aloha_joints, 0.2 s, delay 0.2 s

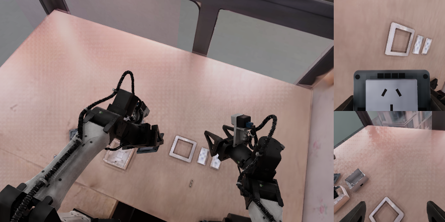R joints -11 50 25 -2 -40 2, 294 -176 179, 79 50 -34, 41 -86 -31, 74. L joints -22 86 67 -55 28 -23, 263 39 140, 5 -53 -85, -6 -85 52, 81. Camera 21 -5 839, 46 -1 -89, 2 -100 2
[-0.388, 1.507, 1.171, -0.955, 0.488, -0.402, 0.87, -0.192, 0.866, 0.436, -0.033, -0.698, 0.029, 0.79]

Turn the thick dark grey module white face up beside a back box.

[-0.739, 1.244, 0.700, -0.512, -0.199, -0.395, 0.72, -0.400, 1.257, 0.941, -0.990, -0.111, -0.648, 0.47]
